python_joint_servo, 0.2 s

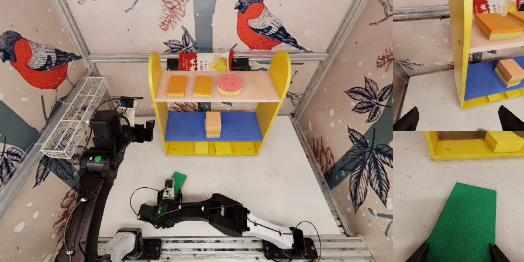R joints 79 152 119 -47 61 78, 242 176 13, 87 -9 -49, -11 -99 0, 63. L joints -3 62 78 -36 9 4, 344 262 397, 91 -19 -37, -20 -98 -1, 93. Camera -122 57 898, 64 0 -77, 0 -100 -1
right.servo_j([1.386, 2.658, 2.083, -0.812, 1.061, 1.365])
right.gripper.move(0.063)
left.servo_j([-0.047, 1.090, 1.353, -0.625, 0.165, 0.066])
left.gripper.move(0.093)

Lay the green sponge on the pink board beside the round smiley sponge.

right.servo_j([1.389, 2.653, 2.078, -0.818, 1.063, 1.368])
right.gripper.move(0.023)
left.gripper.move(0.094)
